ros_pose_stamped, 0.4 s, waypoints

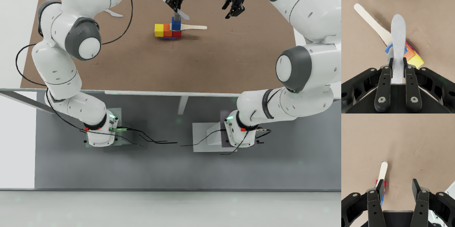R 476 -260 229, -7 30 -95, -97 -24 0, 52. L 503 -21 222, 0 -1 -100, -71 71 -1, 21. Camera -216 12 1028, 22 -1 -97, 1 -100 1
right_pose: {position: {x: 0.4760, y: -0.2601, z: 0.2287}, orientation: {x: -0.777, y: 0.610, z: 0.121, w: 0.095}}
right_gripper: {position: 0.0523}
left_pose: {position: {x: 0.5026, y: -0.0211, z: 0.2220}, orientation: {x: 0.382, y: -0.924, z: 0.006, w: 0.003}}
left_gripper: {position: 0.0206}

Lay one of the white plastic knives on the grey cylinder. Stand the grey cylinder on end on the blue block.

right_pose: {position: {x: 0.4766, y: -0.2597, z: 0.2289}, orientation: {x: -0.777, y: 0.610, z: 0.121, w: 0.096}}
right_gripper: {position: 0.0520}
left_pose: {position: {x: 0.5105, y: -0.0280, z: 0.2067}, orientation: {x: 0.398, y: -0.917, z: -0.002, w: 0.001}}
left_gripper: {position: 0.0004}
